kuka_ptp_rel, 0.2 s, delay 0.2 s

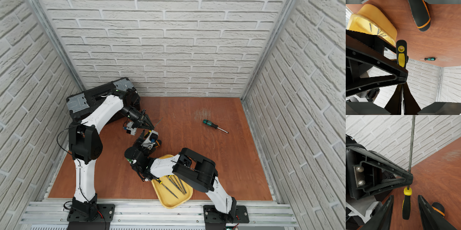R joints 67 122 69 39 73 44, 337 68 152, 99 -12 -9, -15 -85 -51, 47. L joints -19 124 115 -84 54 -109, 350 46 190, -28 -76 -58, 94 -12 -31, 3. Camera -112 -55 888, 62 -1 -79, 1 -100 1

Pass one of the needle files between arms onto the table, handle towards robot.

R: PTP_REL {A1 -0.01, A2 -0.05, A3 -0.05, A4 0.04, A5 -0.02, A6 -0.01}
R: GRIP(46.1)
L: PTP_REL {A1 -0.04, A2 -0.66, A3 -0.60, A4 0.36, A5 -0.17, A6 0.05}
L: GRIP(0.0)
